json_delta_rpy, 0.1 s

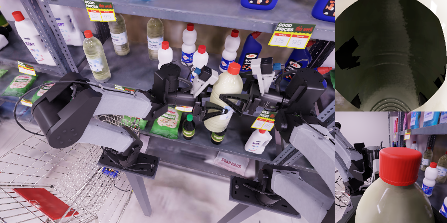R 184 -38 268, 12 99 -1, 99 -12 -2, 79. L 179 -40 212, 15 -99 -5, -99 -15 7, 79. Camera -249 22 672, 60 16 -79, 26 -97 0

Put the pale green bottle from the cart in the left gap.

{"right": {"position": {"x": -0.6, "y": -0.1, "z": 5.2}, "rotation": {"roll": 0.2, "pitch": -1.3, "yaw": 0.0}, "grip": 0.42}, "left": {"position": {"x": -0.8, "y": 0.4, "z": -8.5}, "rotation": {"roll": 1.0, "pitch": 1.4, "yaw": 0.0}, "grip": 0.47}}
